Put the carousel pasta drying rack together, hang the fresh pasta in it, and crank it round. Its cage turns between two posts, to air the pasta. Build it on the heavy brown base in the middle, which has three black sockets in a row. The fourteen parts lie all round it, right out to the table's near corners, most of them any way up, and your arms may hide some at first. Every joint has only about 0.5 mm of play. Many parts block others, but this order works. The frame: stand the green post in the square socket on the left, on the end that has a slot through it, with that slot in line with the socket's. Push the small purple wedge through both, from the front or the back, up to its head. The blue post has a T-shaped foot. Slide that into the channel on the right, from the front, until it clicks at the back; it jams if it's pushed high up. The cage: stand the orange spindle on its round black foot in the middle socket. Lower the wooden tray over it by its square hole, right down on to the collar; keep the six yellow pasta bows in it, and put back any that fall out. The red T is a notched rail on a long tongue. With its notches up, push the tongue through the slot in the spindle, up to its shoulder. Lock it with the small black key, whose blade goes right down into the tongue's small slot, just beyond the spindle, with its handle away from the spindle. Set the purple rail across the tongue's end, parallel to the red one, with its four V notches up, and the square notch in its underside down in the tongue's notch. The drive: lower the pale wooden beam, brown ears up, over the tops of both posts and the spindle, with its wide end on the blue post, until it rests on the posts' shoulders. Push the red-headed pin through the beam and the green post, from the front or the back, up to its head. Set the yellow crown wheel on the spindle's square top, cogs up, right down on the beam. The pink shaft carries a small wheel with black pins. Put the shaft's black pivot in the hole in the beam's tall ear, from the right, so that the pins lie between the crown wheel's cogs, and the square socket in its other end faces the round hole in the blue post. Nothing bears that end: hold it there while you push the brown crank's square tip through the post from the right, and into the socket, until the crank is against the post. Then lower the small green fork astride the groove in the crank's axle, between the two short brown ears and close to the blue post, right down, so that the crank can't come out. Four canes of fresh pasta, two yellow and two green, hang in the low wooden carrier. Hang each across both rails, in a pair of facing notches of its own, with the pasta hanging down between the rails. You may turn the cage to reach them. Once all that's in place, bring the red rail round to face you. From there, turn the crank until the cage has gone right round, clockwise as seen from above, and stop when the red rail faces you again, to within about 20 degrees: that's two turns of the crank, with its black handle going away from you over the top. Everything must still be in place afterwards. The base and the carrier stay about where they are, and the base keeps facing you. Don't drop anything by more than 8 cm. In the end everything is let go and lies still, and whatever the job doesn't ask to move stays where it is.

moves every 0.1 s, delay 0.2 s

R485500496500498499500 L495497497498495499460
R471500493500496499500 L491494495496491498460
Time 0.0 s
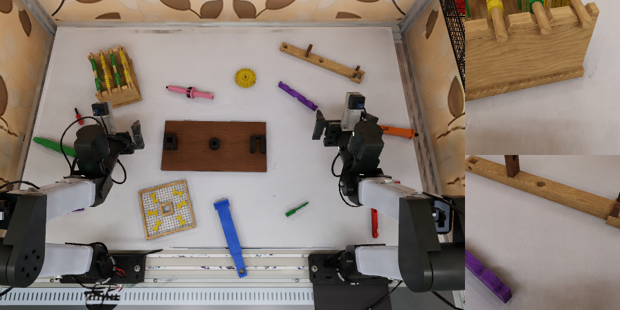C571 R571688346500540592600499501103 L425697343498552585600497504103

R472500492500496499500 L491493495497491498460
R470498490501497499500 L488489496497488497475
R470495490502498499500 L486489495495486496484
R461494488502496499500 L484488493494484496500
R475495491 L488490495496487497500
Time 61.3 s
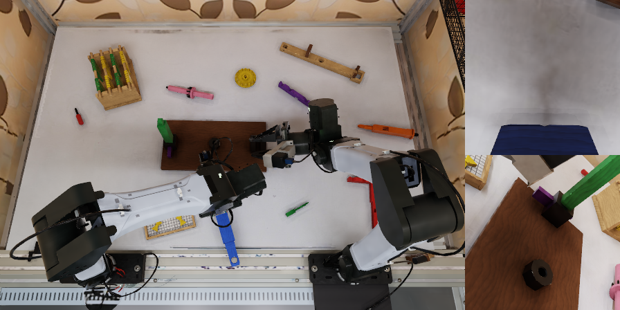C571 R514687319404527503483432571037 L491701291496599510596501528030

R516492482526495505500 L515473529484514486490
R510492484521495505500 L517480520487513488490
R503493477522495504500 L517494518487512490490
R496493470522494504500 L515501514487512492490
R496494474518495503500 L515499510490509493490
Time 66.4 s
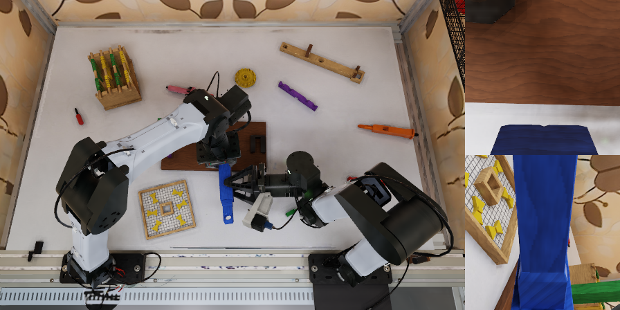C571 R497688295402519502482407531037 L497696311515597484598487513030

R497502506
R497501506
R497501505
R497501505
R498501504
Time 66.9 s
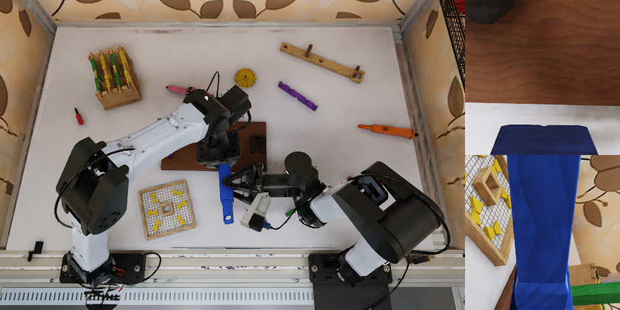C571 R496689295402519503482407531037 L497696311515597484598487513030

R499501503
hold
hold
hold
hold
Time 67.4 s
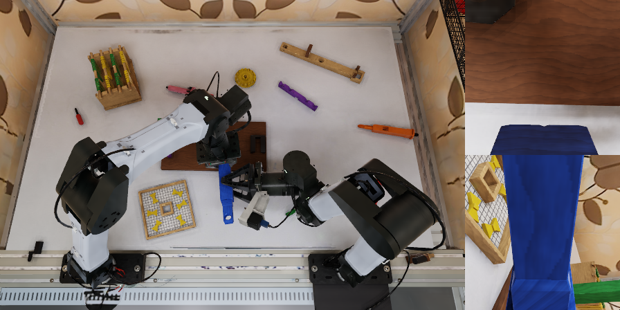C571 R495689296402519503483407531037 L497696311515597484598487513030

R500500500499500500462
R500500500499500500462
R500500500499500500481
R500500500500500500481
R500500500500499500481
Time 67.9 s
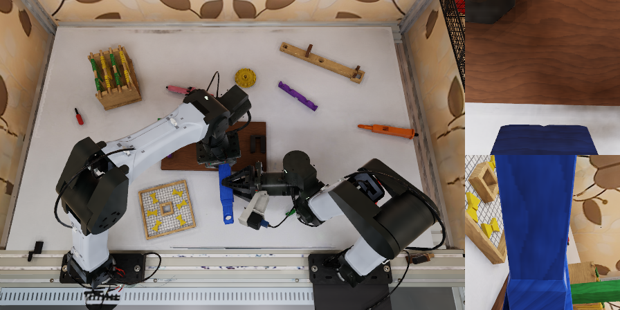C571 R495689296402519503483407532020 L497696311515597484598487513030

hold
hold
hold
hold
L501500499500500500514
L501500499500500500513
L501500499500501500512
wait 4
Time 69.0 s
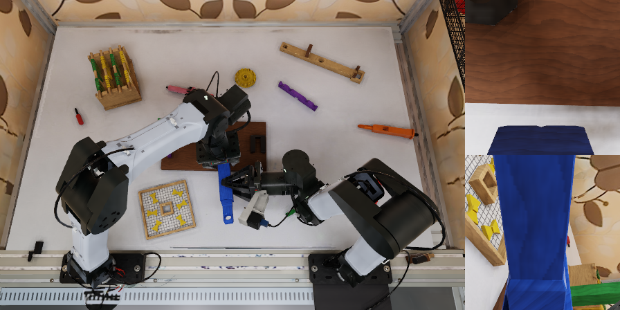C571 R495689296402519502482407532020 L497696311515597484598487513042

hold
L498488503
L495476505
L494464507501500499500
L493456510502500497500
R511494509497505503490 L491465507506502493500
R522488518495509505490 L491475504509503488500
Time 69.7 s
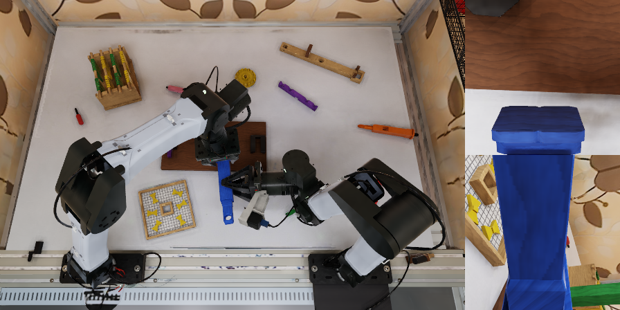C571 R495689296402519502482407531020 L496689313515597484598487513042

R521487518495508505490 L493486501508503489500
R522481518495509507490 L499495504510504486500
R523474518494509509490 L505501509512505484500
R525472518494510510490 L505504509513505483500
R528469523494512511490 L507501512516505479500
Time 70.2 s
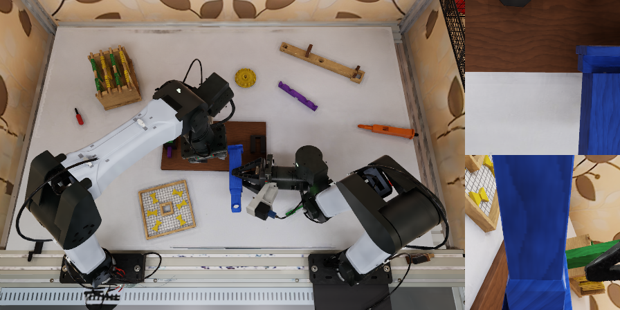C571 R503687303402516513490409540020 L491685311524597490597477510042

R527469523493512512490 L509498515520505476500
R519476515494509510490 L510495515517505480500
R519475516494510511490 L513493517517505480500
R521474518493512511490 L514493518517505479500
R526471524491516513490 L510496514515505481500
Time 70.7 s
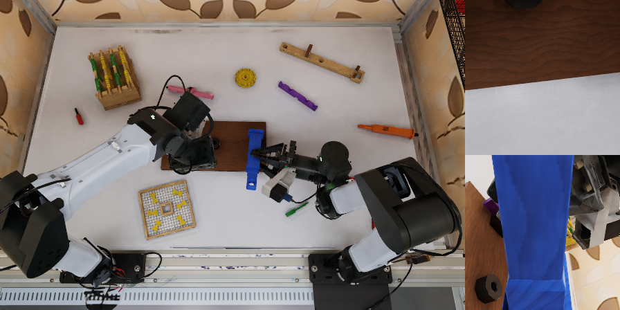C571 R513680313404507527507412547020 L488688310540592501592460502042

R529470528490519514490 L510492513514504484500
R527469527489520516490 L514487515512504487500
R526470527489521516490 L514486514510503489500
R523472525488522517490 L511488512508503492500
R521473524488522517490 L509490509506502493500
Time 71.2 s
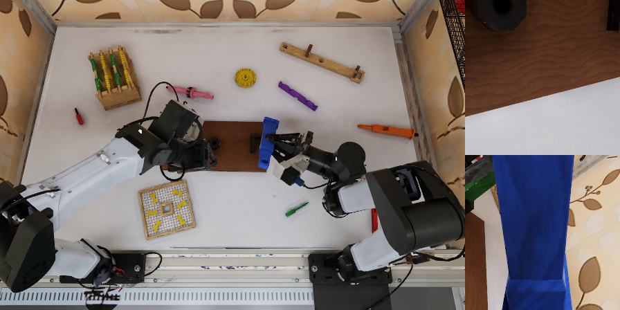C571 R522672322411499545529422555020 L488690311551586508586450496042

R520477522488523517490 L507491508505502494500
R519479522488524517490 L506492506504501495500
R516484518487525517490 L504494505503501497500
R514487516486525517490 L502497502
R513491513486525518490
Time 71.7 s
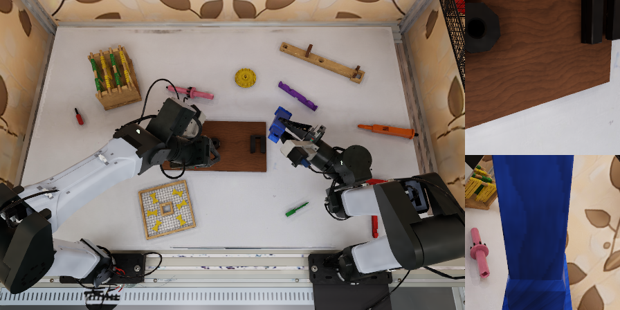C571 R527666329425493566554436555020 L490687313555582511583445492042

R514494512486526518490
R512498508486527518490
R511499505486528518490
R510500502487528518490
R511502499487529518490
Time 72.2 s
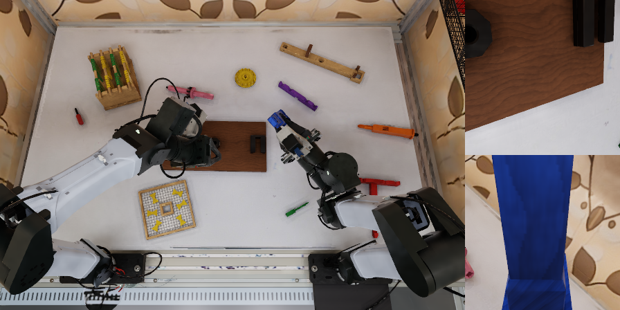C571 R526665331444495583575456549020 L490687314556582511583445491042

R510506495487530518490
R509508492487530518490
R508509488487531518490
R506509486488531519490
R504510483490531519490
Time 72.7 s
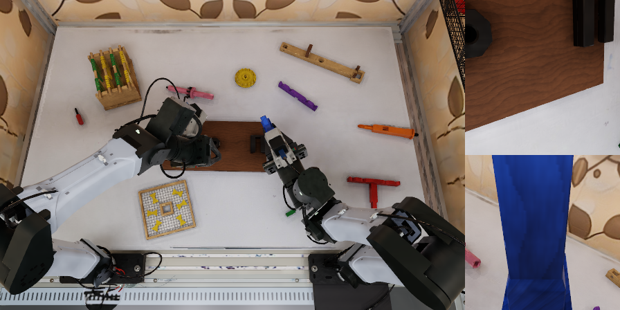C571 R522671326466506594591475534020 L490687314556582511583445491042

R504513481490530518490
R509511488493525513490
R511509490495522510490
R510508491496520509490
R505508490497516508490
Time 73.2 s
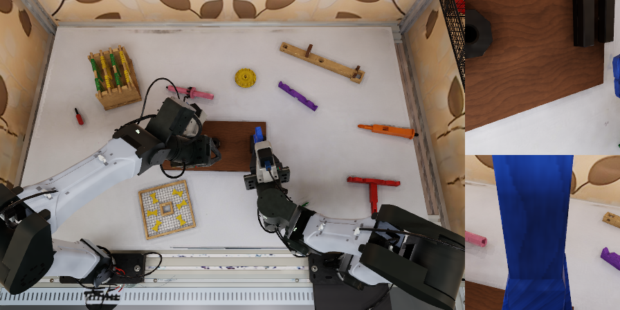C571 R518676319488514598599492513020 L490687314556582511583445491042

R504507492498513507490
R508508498499511505490
R509509503500510503490
R507504503501508503490
R506501505502506503490
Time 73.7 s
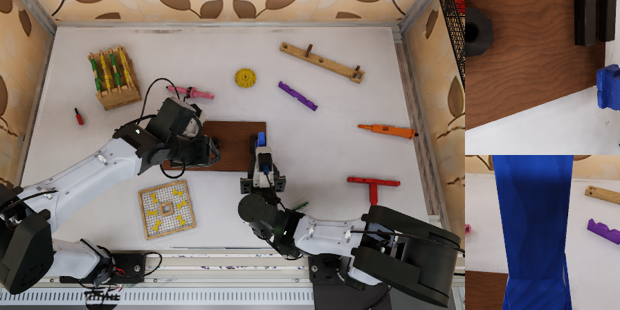C571 R518681316498519598600497503020 L490687313556582511583445491042

R505498505503505504490
R504499506503505504490
R504499506503505504490
R504499506503504504490
R503498507503504504490
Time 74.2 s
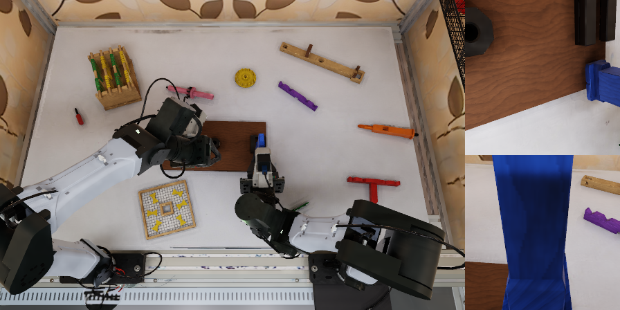C571 R518685317500520598600496501020 L490687313556582511583445491042

R503497506503503504490
R502497504503503503490
R502497502502502501490
R503497501502502501490
R503497501
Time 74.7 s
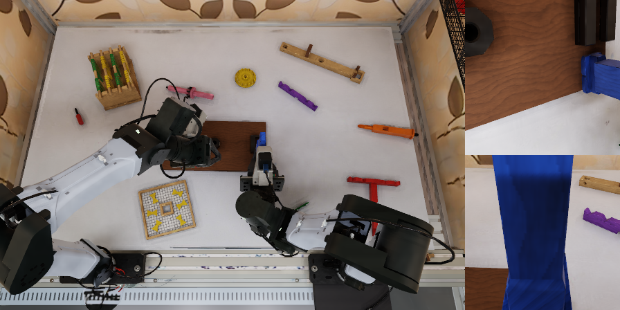C571 R518685318500519598600499500020 L490687313556582511583445491042

R503497501
R503497501
R504497501
R504498501
R503498500
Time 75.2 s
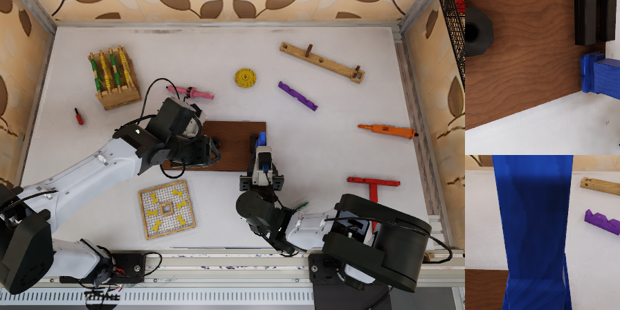C571 R518685318500518598600500500020 L490687313556582511583445491042

R503499500
hold
hold
hold
hold
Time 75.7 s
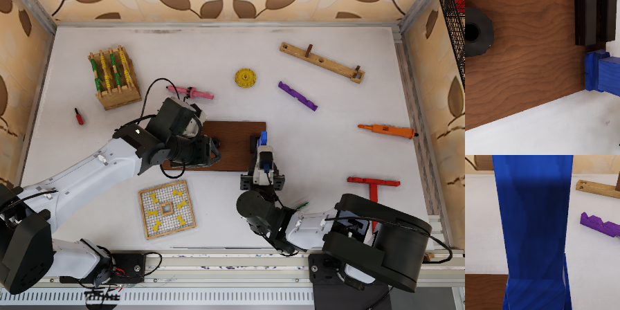C571 R519684319502517599600500498020 L490687314556582511583445491042

R499502499
R499503499
R498504500501500500490
R498505500
R498503500
R498501499
R499502499
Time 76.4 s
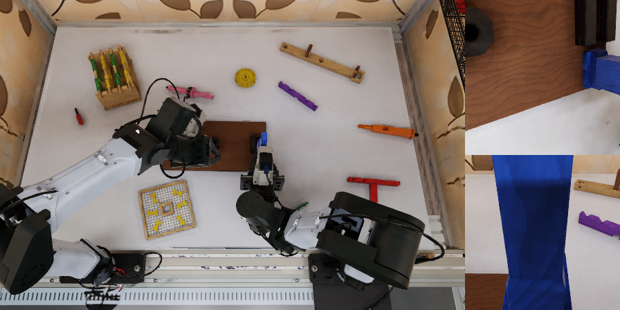C571 R519685319503516599600500497020 L490687314556582511583445491042

R499502499
R499502499
R499502499
hold
hold
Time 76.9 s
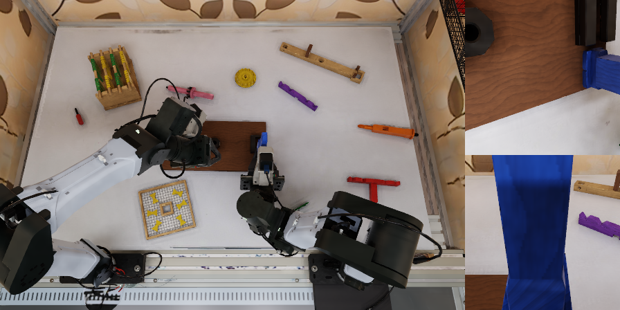C571 R519685319503516599600500497020 L490687314556582511583445491042

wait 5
R500501502
R501501504
R501501504
R500501504
R500501504
R500501504
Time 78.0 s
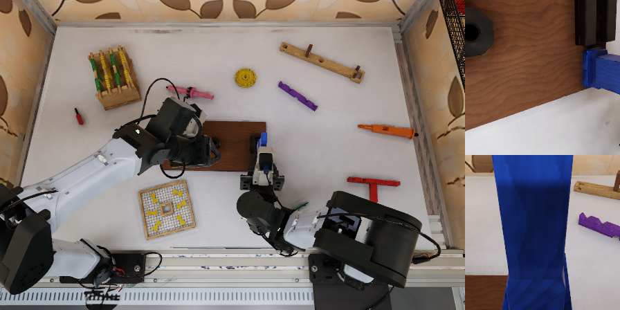C571 R519685319503516599600500497020 L490687314556582511583445491042

R500501504
R500501504
R500501504
R500501503
R499501502
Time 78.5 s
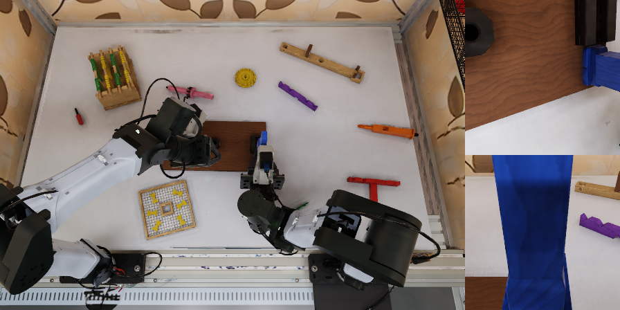C571 R519685320502516599600500498020 L490687314556582511583445491042

R499501502
R499501502
R499501502
R500501503
R500501504
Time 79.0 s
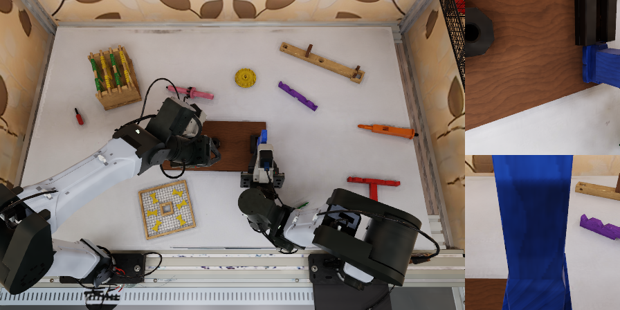C571 R519685321502516599600500498020 L490687314556582511583445491042

R500501504
R500501504
R500501504
R500501504
R500501502
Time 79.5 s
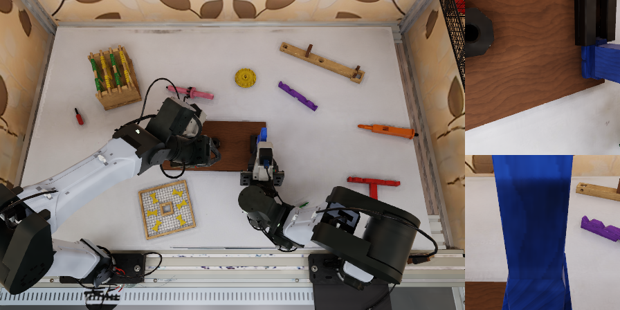C571 R519685322502516599600500498020 L490687314556582511583445491042

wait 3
R501501502
R501501505501501500490
R501500509
R501500512
R502500514
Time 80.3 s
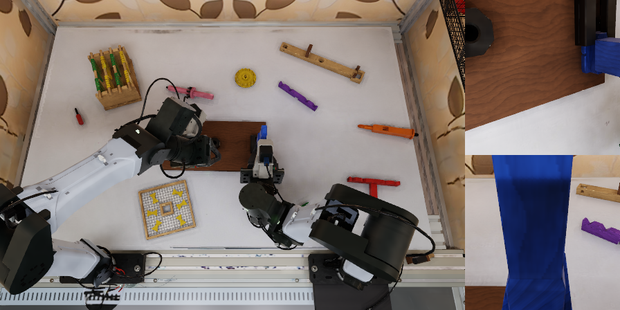C571 R519685324503515599600500497020 L490687314556582511583445491042

R502500516
R501500514
R501501513
R501500510
R501500509
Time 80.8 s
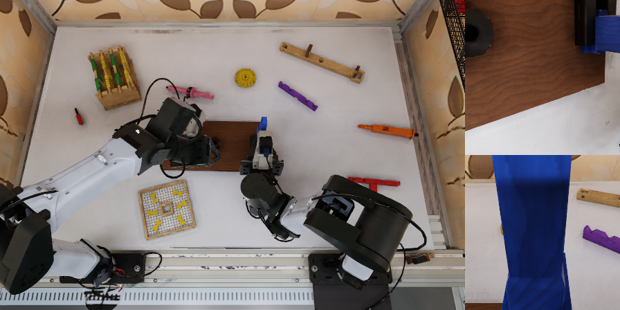C571 R519685329503515599600501497020 L490687314556582511583445491042

R501498507501500501490
R502496506502501501490
R502495505502502502490
R502493504502502503490
R503492505503503503490
